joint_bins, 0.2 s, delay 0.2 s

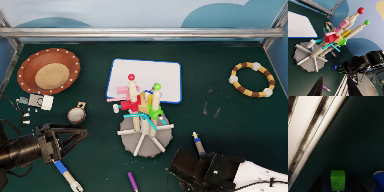R joints 58 75 37 -50 0 -69, 99 -147 24, 0 1 -100, 81 59 1, 47. L joints -2 39 31 -19 58 -24, 207 157 231, 44 -86 -25, -52 -47 72, 42. Camera 4 10 703, 54 -1 -84, -1 -100 1

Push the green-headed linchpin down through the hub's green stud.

128 128 128 128 128 128 126 128 128 128 128 128 128 112
